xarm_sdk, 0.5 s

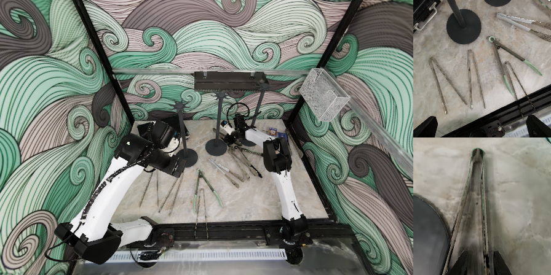R 577 -86 15, 48 38 -79, 70 -70 9, 27. L 199 199 297, 36 -16 -92, -41 -91 0, 94. Camera -147 74 865, 65 -2 -76, -2 -100 1
right.set_servo_cartesian([577.2, -86.0, 15.4, 173.6, -37.2, 48.9])
right.set_gripper_position(247)
left.set_servo_cartesian([199.3, 198.7, 297.4, -179.7, -23.4, -24.5])
left.set_gripper_position(850)

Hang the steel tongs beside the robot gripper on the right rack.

right.set_servo_cartesian([577.6, -87.0, 18.6, 173.5, -36.7, 48.1])
right.set_gripper_position(0)
left.set_servo_cartesian([199.4, 198.8, 297.3, -179.7, -23.5, -24.4])
